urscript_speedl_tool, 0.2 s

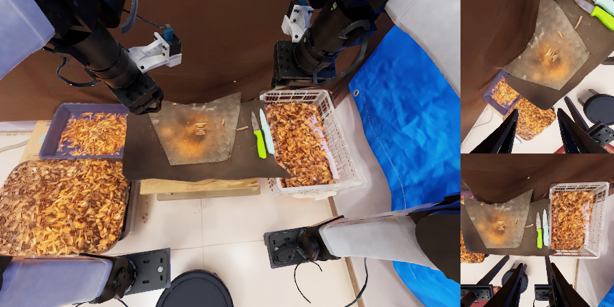R 138 291 292, -8 96 29, 99 5 9, 41. L -157 329 269, 7 96 27, 67 15 -72, 61. Camera 549, 7 91 40, 100 -7 0

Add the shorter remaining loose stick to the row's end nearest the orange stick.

speedl(in_tool([0.014, -0.158, 0.235, -0.07, -0.31, 0.27]), a=5) # right
rq_move(148) # right
speedl(in_tool([-0.132, -0.094, -0.190, 0.23, 0.20, -1.08]), a=5) # left
rq_move(87) # left
